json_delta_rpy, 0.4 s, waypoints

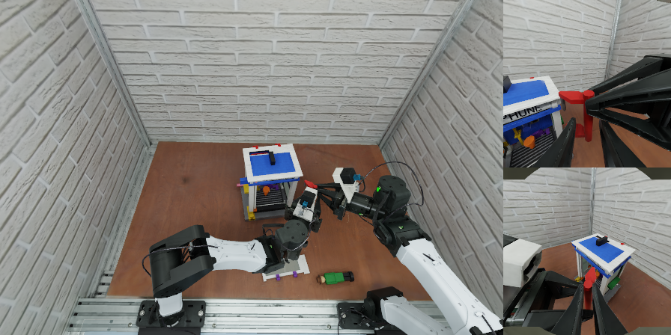R 276 -126 298, 51 84 -19, 86 -52 2, 11. L 275 -114 259, 90 -44 2, -45 -89 5, 31. Camera -121 68 897, 62 0 -78, 1 -100 1

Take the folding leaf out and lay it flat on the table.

{"right": {"rotation": {"roll": 0.0, "pitch": -0.1, "yaw": 0.0}, "grip": 0.00}, "left": {"position": {"x": 0.0, "y": -0.3, "z": 0.4}, "rotation": {"roll": -0.1, "pitch": 0.0, "yaw": 0.0}, "grip": 0.00}}
